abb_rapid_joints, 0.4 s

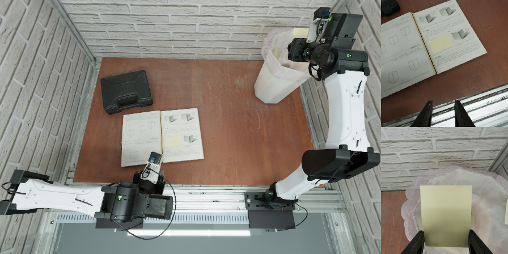R joints -5 103 117 -50 -1 -2, 495 -349 356, 80 -6 -60, -6 -100 1, 50. L joints -95 54 48 -74 -39 -73, 90 145 172, 61 -20 -77, -32 -95 -1, 29. Camera -12 37 844, 38 -1 -92, 0 -100 2
T_ROB_R: MoveAbsJ [-5.1,102.7,116.7,-50.3,-1.4,-1.8], vmax, fine, tool0;
T_ROB_R: g_MoveTo 49.7;
T_ROB_L: MoveAbsJ [-95.1,54.2,47.7,-73.6,-38.9,-73.1], vmax, fine, tool0;
T_ROB_L: g_MoveTo 29.0;

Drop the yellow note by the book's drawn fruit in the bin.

T_ROB_R: MoveAbsJ [-7.4,108.6,121.5,-49.4,-0.2,-0.5], vmax, fine, tool0;
T_ROB_R: g_MoveTo 43.7;
T_ROB_L: g_MoveTo 29.4;
